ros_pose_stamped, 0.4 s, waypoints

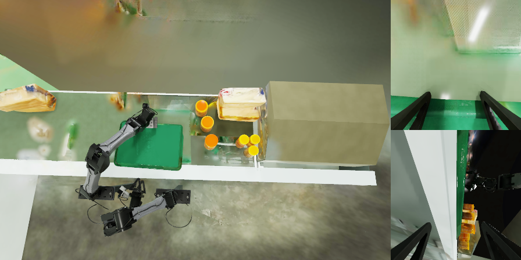R 78 -26 14, 98 -8 -17, 17 0 98, 92. L 460 -39 15, 39 1 -92, 2 -100 0, 92. Camera 138 -340 1262, 22 0 -98, 5 -100 1
right_pose: {position: {x: 0.0784, y: -0.0264, z: 0.0144}, orientation: {x: 0.558, y: 0.525, z: 0.432, w: 0.476}}
right_gripper: {position: 0.0920}
left_pose: {position: {x: 0.4603, y: -0.0391, z: 0.0147}, orientation: {x: -0.980, y: -0.007, z: -0.201, w: 0.003}}
left_gripper: {position: 0.0918}

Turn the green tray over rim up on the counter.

right_pose: {position: {x: 0.0781, y: -0.0259, z: 0.0140}, orientation: {x: 0.558, y: 0.525, z: 0.432, w: 0.476}}
left_pose: {position: {x: 0.3900, y: -0.0367, z: 0.0095}, orientation: {x: -0.984, y: 0.006, z: -0.179, w: 0.020}}
left_gripper: {position: 0.0916}
